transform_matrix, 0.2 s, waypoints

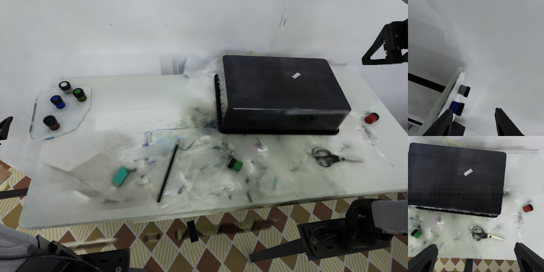R 280 -351 315, 49 1 -87, 1 -100 -1, 92. L 428 571 51, 94 -30 -16, 24 25 94, 52. Camera -27 80 567, 53 -13 -84, -14 -99 6
right matrix: 0.874 0.014 0.486 0.280 0.010 -1.000 0.012 -0.351 0.486 -0.006 -0.874 0.315; gripper: 0.092
left matrix: 0.241 0.239 0.941 0.428 0.921 0.250 -0.299 0.571 -0.307 0.938 -0.159 0.051; gripper: 0.052

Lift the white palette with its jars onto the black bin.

left matrix: 0.503 0.057 0.862 0.428 0.861 0.051 -0.506 0.556 -0.072 0.997 -0.023 0.048; gripper: 0.051
